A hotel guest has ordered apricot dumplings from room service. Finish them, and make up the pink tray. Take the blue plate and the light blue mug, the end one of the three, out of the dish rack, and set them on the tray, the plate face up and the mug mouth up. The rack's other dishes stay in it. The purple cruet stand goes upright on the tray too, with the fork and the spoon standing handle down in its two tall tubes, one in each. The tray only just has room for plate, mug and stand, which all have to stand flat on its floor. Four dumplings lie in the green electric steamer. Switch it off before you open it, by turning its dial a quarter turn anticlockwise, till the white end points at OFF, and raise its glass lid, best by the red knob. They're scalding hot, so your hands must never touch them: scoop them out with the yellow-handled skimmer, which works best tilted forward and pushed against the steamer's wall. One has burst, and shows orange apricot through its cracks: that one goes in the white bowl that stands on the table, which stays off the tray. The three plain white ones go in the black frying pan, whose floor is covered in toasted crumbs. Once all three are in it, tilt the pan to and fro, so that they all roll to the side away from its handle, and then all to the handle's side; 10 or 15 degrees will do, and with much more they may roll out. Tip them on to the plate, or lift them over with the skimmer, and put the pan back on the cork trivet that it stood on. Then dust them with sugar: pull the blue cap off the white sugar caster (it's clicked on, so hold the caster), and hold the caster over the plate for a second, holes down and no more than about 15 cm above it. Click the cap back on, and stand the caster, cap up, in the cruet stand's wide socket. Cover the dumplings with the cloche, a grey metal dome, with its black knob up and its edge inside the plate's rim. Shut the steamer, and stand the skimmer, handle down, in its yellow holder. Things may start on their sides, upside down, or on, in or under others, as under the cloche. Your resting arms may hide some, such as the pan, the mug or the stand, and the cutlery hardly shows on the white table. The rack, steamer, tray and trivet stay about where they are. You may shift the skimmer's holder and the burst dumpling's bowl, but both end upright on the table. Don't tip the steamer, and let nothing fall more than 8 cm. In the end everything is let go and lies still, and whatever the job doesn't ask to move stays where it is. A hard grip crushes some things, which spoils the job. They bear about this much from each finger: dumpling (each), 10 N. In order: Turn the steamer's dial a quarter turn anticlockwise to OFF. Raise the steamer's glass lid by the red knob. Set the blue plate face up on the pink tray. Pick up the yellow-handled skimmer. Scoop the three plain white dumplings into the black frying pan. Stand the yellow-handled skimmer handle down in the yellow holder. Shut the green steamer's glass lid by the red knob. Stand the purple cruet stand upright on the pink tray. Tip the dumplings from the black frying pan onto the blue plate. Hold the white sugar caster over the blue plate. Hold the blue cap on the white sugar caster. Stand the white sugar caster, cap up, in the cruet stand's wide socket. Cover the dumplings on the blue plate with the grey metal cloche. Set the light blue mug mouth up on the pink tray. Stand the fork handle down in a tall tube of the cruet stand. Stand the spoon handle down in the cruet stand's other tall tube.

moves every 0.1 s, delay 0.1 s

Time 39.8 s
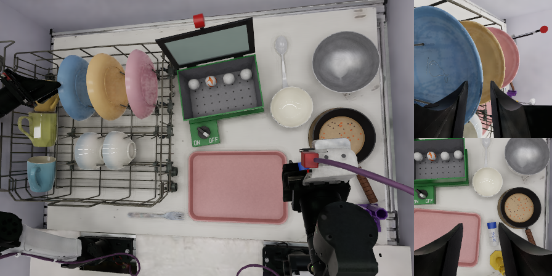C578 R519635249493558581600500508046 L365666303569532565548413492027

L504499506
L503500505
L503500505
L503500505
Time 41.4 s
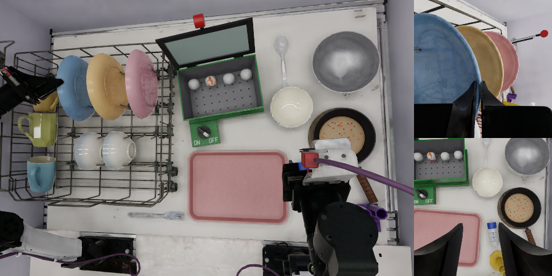C578 R519635249493558581600500508046 L366664304567535565549413496003

L502444494
L502436495502502497497
L502424493506503497497
L503427491508503496497
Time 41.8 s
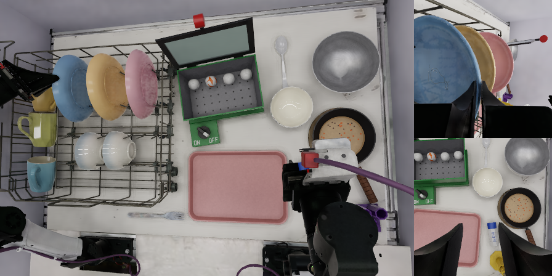C578 R519635249493558581600500508046 L366660306565541564551414503004

L503425491512504497497
L500443494512503499497
L498462495509502500498
L497471496508502500498
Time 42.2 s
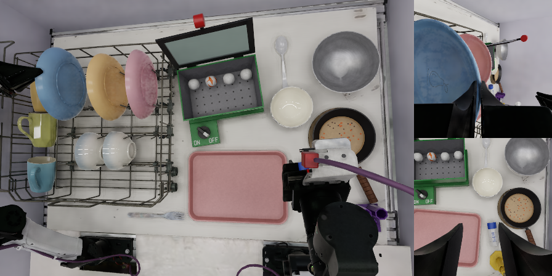C578 R519635249493558581600500508046 L367644305566536566550413497003

L498480496505503499498
L499481496505503499498
L500481497505503499498
L499486498505503499498
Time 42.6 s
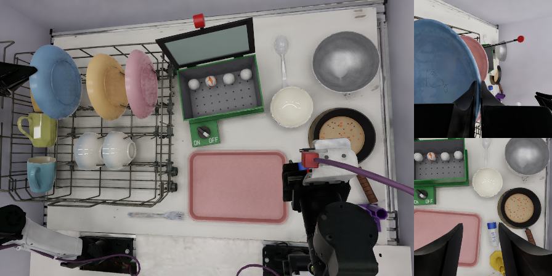C578 R519635249493558581600500508046 L367641305566536566550413497003

L500489498504503499498
L500494498503503499498
L501497499502502499498
hold
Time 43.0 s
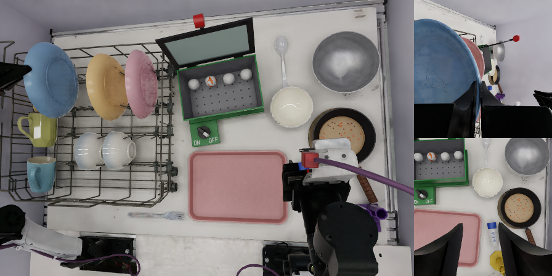C578 R519635249493558581600500508046 L366638304567533566549413493003

hold
L500502501
L500503501
L500503501
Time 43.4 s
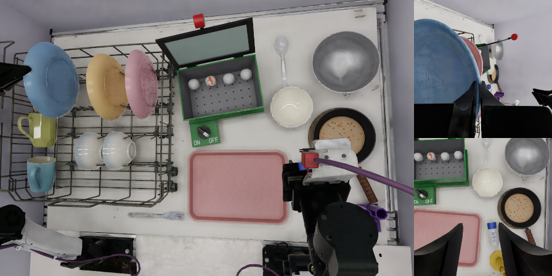C578 R519635249493558581600500508046 L367638304568532566548413492003

L499503501
L500503501
hold
hold
hold
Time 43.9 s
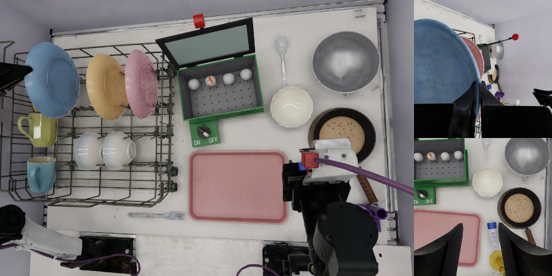C578 R519635249493558581600500508046 L367639304568532566548413493003

L500498500
L500498500
L500498500
L500498500
L503478509507499497498
L505459519514498494498
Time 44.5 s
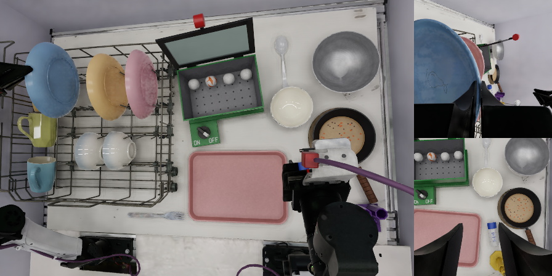C578 R519635249493558581600500508046 L366639305568532566549413492003

L513438520521499491498
L520424516524502488498
L531419504525506488498
L529431496520506491498
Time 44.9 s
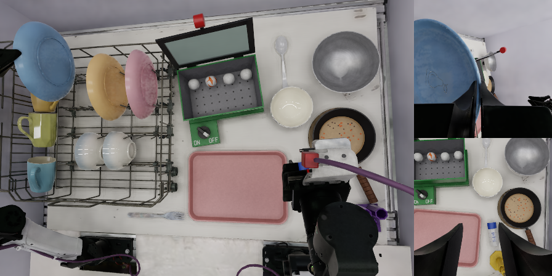C578 R519635249493558581600500508046 L368627313569514571541412478003

L531428487521507493498
L534436482520508496498
L540441480520509498498
L549455480518510502498
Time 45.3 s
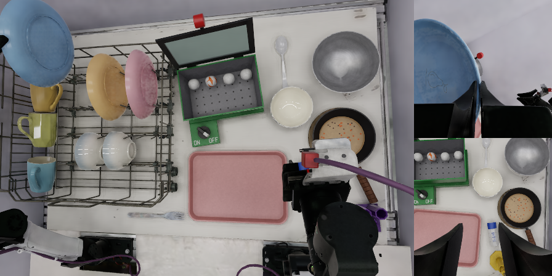C578 R519635249493558581600500508046 L377612311575498566534416459003

L552465481517510505498
L541475485513507505498
L538483487512506507498
L537488489513504510498
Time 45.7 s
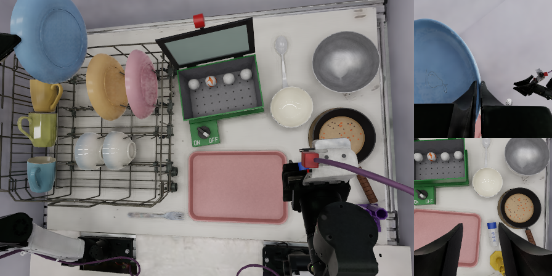C578 R519635249493558581600500508046 L392608307583495555531422446003

L537489489513504511498
L543491486514505512498
L543493486514505513498
L542498486513505513498
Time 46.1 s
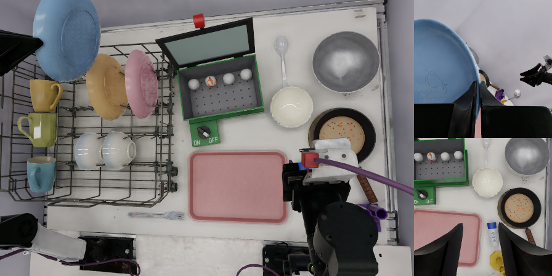C578 R519635249493558581600500508046 L403609304588498548533430437003

L541498484514505513498
L541502484514505514498
L537505485513504513498
L536504482513505513498
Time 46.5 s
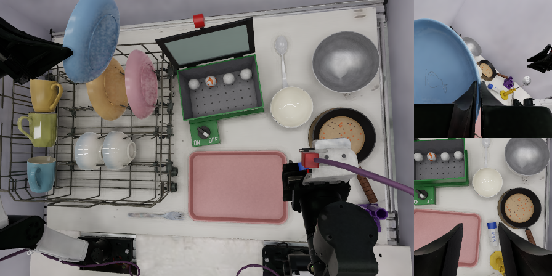C578 R519635249493558581600500508046 L418611299593504537533444424003

L536506480514506513498
L532505481513505513498
L532506478514507513498
L532507476514508513498
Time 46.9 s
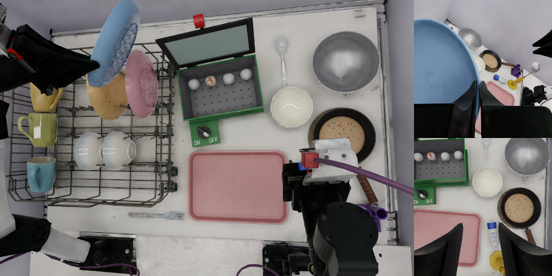C578 R519635249493558581600500508046 L430613292595510529530457415003

L528510480512507512498
L528516478511508512498
L528519477511509512498
L524519480510508511498
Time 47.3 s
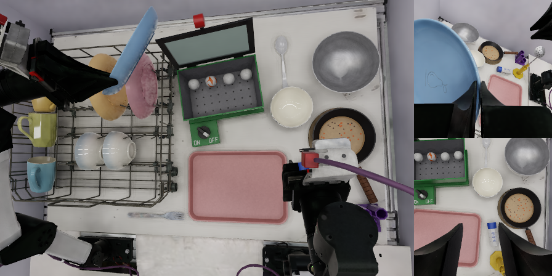C578 R519635249493558581600500508046 L439614283597516519523471407003

L524516476512510511498
L524514473514511511498
L520514477512510510498
L522515473512511509498
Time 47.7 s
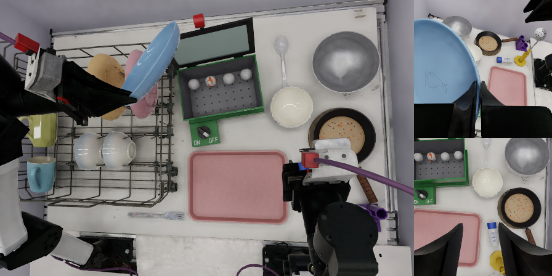C578 R519635249493558581600500508046 L447617274597522509513484402003

L523515471513512509498
L518514477511509508498
L519514473513511508498
L520513471516513508498
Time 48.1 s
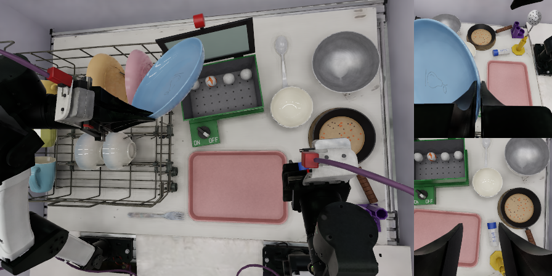C578 R519635249493558581600500508046 L454620267596527500502494400003

L514510477514510507498
L518513475516512507498
L520520477516512507498
L516520482513510507498
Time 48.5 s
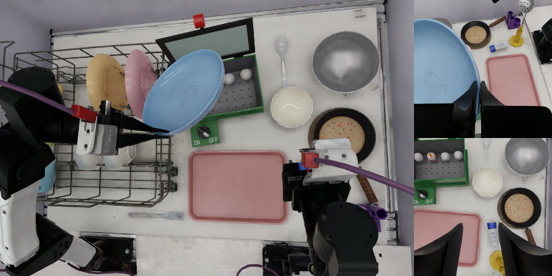C578 R519635249493558581600500508046 L460623259594532491487510401003

L519525479513511507498
L518524478516511506498
L516525481515510506498
L517522478516511505498
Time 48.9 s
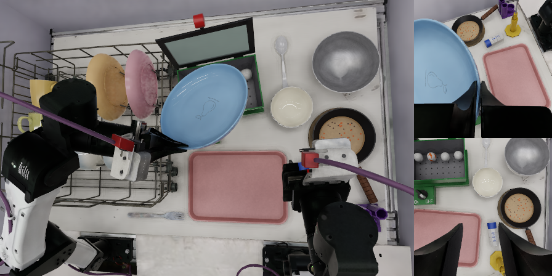C578 R519635249493558581600500508046 L467635251589541481474514405003

L516515478518511503498
L515518476518511503498
L514521473518512503498
L513522474518513502498
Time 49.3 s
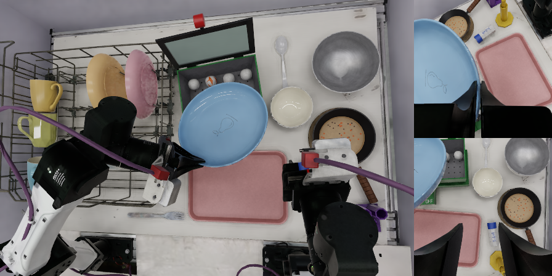C578 R519635249493558581600500508046 L473644243584548475461522411003

L512523476519513501498
L508512486516509500498
L506512484516509500498
L506513482516510499498
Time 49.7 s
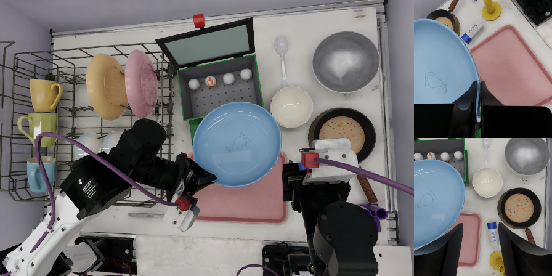C578 R519635249493558581600500508046 L476653236579553470450529419003

L506521475516512501498
L505513480513510500498
L505513481514510499498
L502515481515511499498
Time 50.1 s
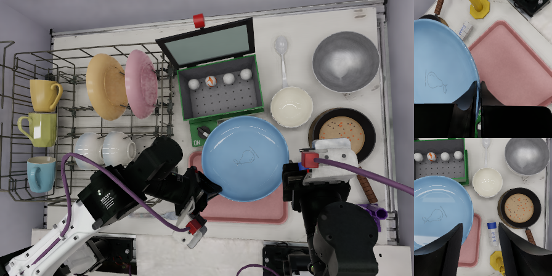C578 R519635249493558581600500508046 L477661229574558466440534428003

L500521474515512500498
L501523470515514500498
L500525471514514499498
L499524474514513499498
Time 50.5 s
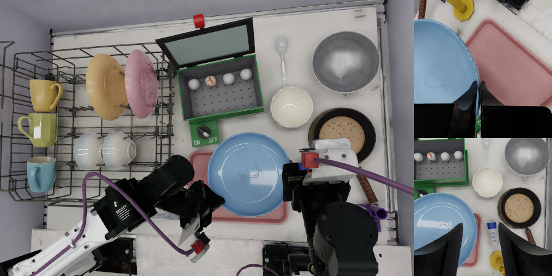C578 R519635249493558581600500508046 L477672219567563462430538440003

L499528481512510498498
L499530487510507498498
L499533491508505498498
L501521497507503498498
